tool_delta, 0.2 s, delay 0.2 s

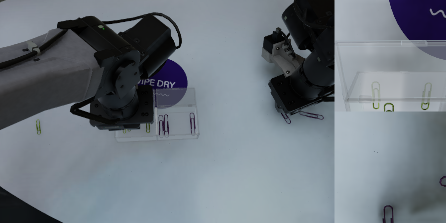R 236 540 224, 0 100 3, 92 -1 39, 24. L -72 529 183, 1 100 1, 100 -1 5, 7. Camera 567, 0 93 36, 100 0 0

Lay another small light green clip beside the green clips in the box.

R489499517501495498499 L498498517502498500496
